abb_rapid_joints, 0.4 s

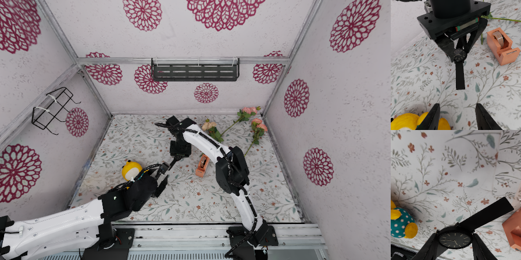R joints 40 129 119 -73 -11 41, 336 26 113, 0 23 -97, 1 -97 -23, 42. L joints -60 59 32 -11 -33 -1, 224 87 155, 80 -31 -52, -52 -78 -34, 44. Camera -61 -60 797, 64 -1 -77, -1 -100 0
T_ROB_R: MoveAbsJ [39.9,128.6,119.5,-72.6,-11.2,40.6], vmax, fine, tool0;
T_ROB_R: g_MoveTo 41.8;
T_ROB_L: MoveAbsJ [-60.3,59.2,32.0,-11.3,-32.6,-0.7], vmax, fine, tool0;
T_ROB_L: g_MoveTo 43.7;

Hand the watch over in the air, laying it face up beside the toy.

T_ROB_R: MoveAbsJ [39.0,127.0,120.2,-73.7,-12.2,39.8], vmax, fine, tool0;
T_ROB_R: g_MoveTo 0.0;
T_ROB_L: MoveAbsJ [-61.0,59.3,33.8,-11.8,-33.0,-1.6], vmax, fine, tool0;
T_ROB_L: g_MoveTo 43.2;
